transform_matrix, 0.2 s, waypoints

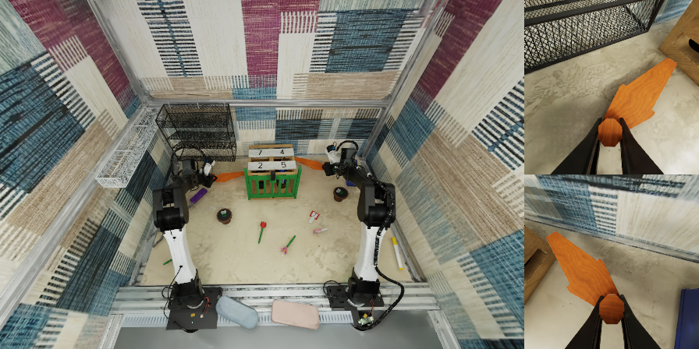R 595 -300 83, 71 27 -65, 32 -95 -4, 22. L 563 313 47, 63 -39 -67, -51 -86 2, 22. Camera -124 30 897, 64 1 -77, -1 -100 -2
right matrix: 0.629 0.320 0.709 0.595 0.179 -0.946 0.268 -0.300 0.757 -0.042 -0.652 0.083; gripper: 0.022
left matrix: 0.583 -0.513 0.630 0.563 -0.330 -0.858 -0.393 0.313 0.742 0.021 -0.670 0.047; gripper: 0.022

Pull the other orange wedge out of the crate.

right matrix: 0.677 0.269 0.685 0.604 0.177 -0.963 0.202 -0.304 0.714 -0.015 -0.699 0.049; gripper: 0.011
left matrix: 0.618 -0.504 0.603 0.560 -0.338 -0.863 -0.374 0.311 0.710 0.027 -0.704 0.024; gripper: 0.011
